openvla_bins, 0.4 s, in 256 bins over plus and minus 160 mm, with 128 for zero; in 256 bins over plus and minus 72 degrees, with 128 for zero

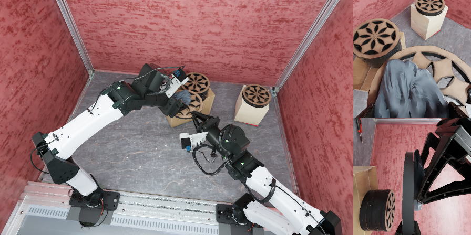R 65 -10 724, -59 -67 46, 1 -57 -82, 9. L 5 -64 736, 62 -1 79, 58 68 -45, 74. Camera 904, 3 -56 -83

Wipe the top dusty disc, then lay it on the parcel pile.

129 128 128 128 128 129 0 147 114 132 128 128 128 86
